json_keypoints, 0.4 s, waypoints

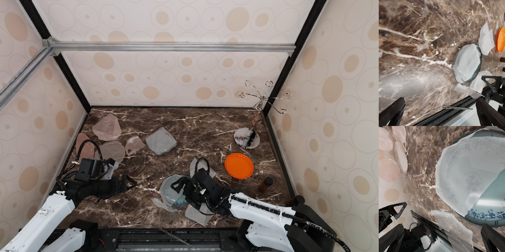R 168 -41 95, 31 69 -66, -28 -60 -75, 94. L 180 183 116, 30 -56 -78, 6 -80 60, 94. Camera -114 -64 893, 63 -2 -78, 0 -100 2
{"right": {"points": [131.0, -123.7, 173.6, 184.4, -7.4, 137.7, 152.5, -75.5, 51.6]}, "left": {"points": [143.8, 249.7, 209.1, 183.2, 137.5, 150.0, 176.3, 228.7, 82.1]}}

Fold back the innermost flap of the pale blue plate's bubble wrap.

{"right": {"points": [132.7, -120.3, 172.7, 215.2, -19.9, 143.7, 169.5, -74.5, 53.2]}, "left": {"points": [143.9, 249.8, 209.1, 183.3, 137.1, 150.3, 176.3, 229.2, 81.7]}}
